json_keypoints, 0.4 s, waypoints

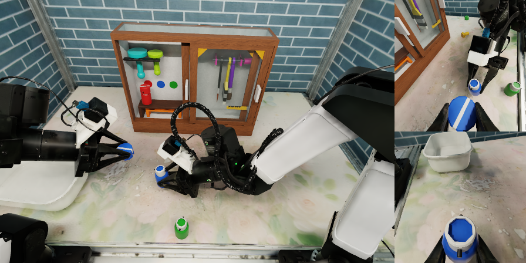R 186 62 75, 11 89 -43, 99 -15 -6, 34. L 184 146 184, 38 -80 -46, -92 -39 -7, 33. Camera -118 -12 522, 74 -2 -68, 1 -100 3
{"right": {"points": [172.9, -45.4, 127.3, 159.3, 65.9, 76.9, 212.7, 57.9, 73.7]}, "left": {"points": [138.4, 242.0, 239.4, 159.1, 135.3, 182.0, 207.9, 155.9, 185.9]}}

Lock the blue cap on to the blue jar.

{"right": {"points": [180.3, -38.0, 146.1, 189.5, 74.8, 104.8, 209.2, 71.4, 104.7]}, "left": {"points": [139.0, 233.4, 241.4, 169.9, 130.3, 187.4, 188.6, 137.3, 188.5]}}
